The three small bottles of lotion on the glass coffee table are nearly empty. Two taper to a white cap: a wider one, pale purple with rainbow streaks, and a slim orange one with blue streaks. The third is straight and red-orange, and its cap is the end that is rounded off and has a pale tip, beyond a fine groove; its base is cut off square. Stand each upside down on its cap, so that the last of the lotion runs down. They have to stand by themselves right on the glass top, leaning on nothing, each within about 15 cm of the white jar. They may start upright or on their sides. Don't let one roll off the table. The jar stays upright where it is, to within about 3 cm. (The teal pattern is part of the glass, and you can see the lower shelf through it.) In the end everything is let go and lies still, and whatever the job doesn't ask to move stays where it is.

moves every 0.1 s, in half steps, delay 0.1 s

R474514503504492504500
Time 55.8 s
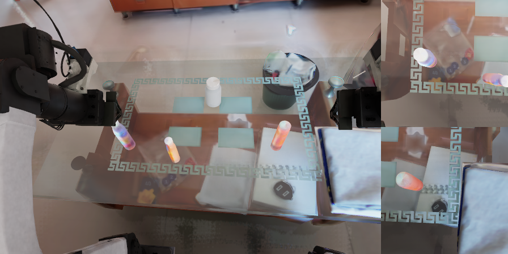C557 R568591316498589545600503498092 L433597321500590544600502495092

R448530509508484508500
R424538510512478509500
R436520503512484509500
R434518501513484511500
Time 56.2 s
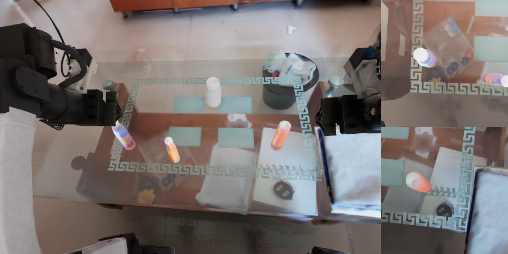C557 R561597317493588547600505506092 L433597321500590544600502495092

R428522506515482513500
R416532506515478515500
R436522501511484513500
R436522501509484514500
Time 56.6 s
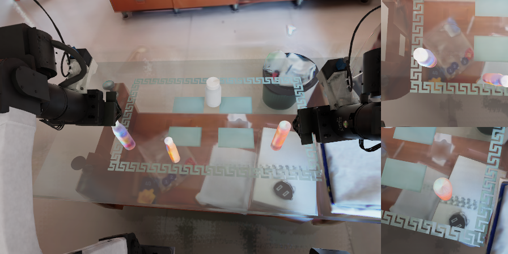C557 R551602318485584551598508516092 L433597321500590544600502495092

R428524506513482515500
R414532506513478515500
R436522499509484514500
R436522499509484514500
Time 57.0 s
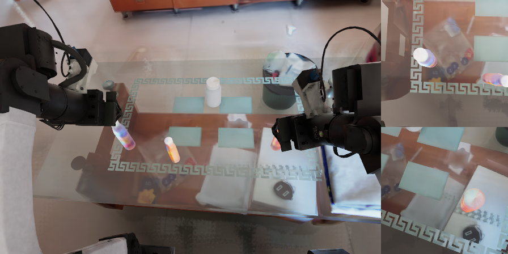C557 R541608320476581554596511527092 L433597321500590544600502495092

R430524502513482515500
R416532500513478515500
R438524497507484514500
R438524497507482514500
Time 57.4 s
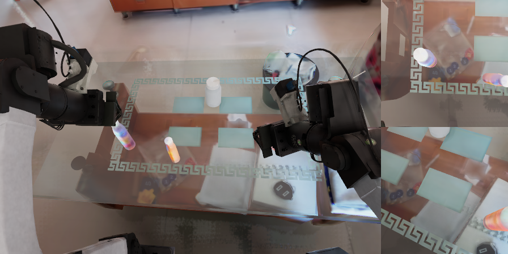C557 R531614321466576556592513537092 L433597321500590544600502495092

R430524502511480515500
R416534500513474515500
R438526495507480512500
R438530495505478512500
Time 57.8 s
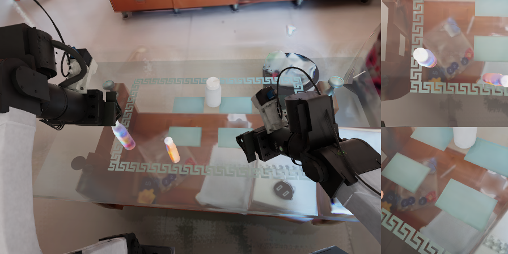C557 R521619322457569557587515548092 L433597321500590544600502495092

R428532502509474514500
R420540498509472514500
R418548494509468514500
R418546494511464515500
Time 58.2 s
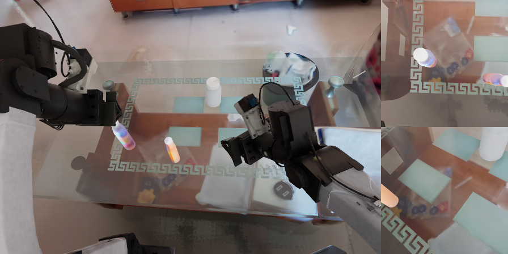C557 R511624324446562557580516558092 L433597321500590544600502495092

R431540491509468512500
R429542488509464512500
R421538492515458515500
R439530487511466511500
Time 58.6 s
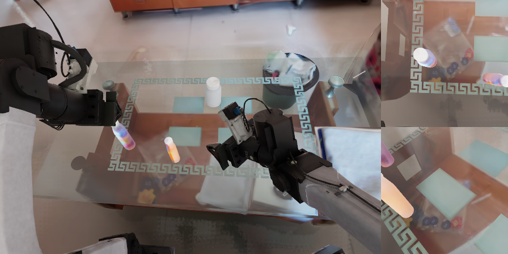C557 R501630326433552553569516571092 L433597321500590544600502495092

R443536481508462510491
R439524485515460513491
R447522485510466509495
R453528476508462508491
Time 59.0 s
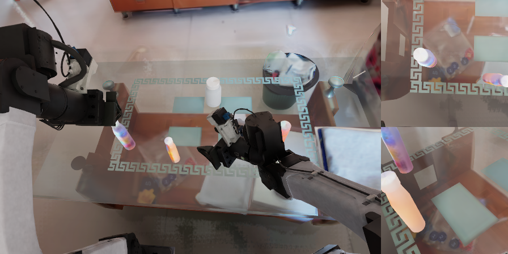C557 R494635327423544546556514582084 L433597321500590544600502495092

R453518482515462511491
R457516484515464511495
R463516482513464511491
R467506484515466511491
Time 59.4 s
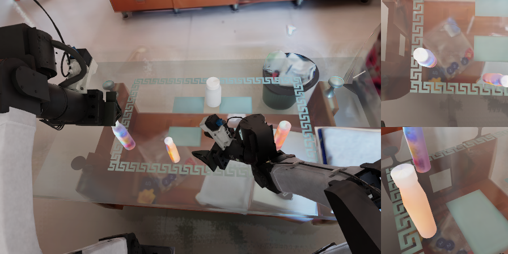C557 R488640327415538536543511590074 L433597321500590544600502495092

R471504487513468511495
R476496491512472509500
R476490497515472511500
R476482503519472515500
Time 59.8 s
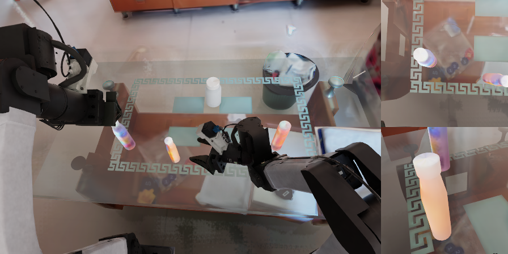C557 R485644324409533525530509595067 L433597321500590544600502495092

R476482507521470515500
R484484505517474511500
R488482505512482509500
R492476506512488507500
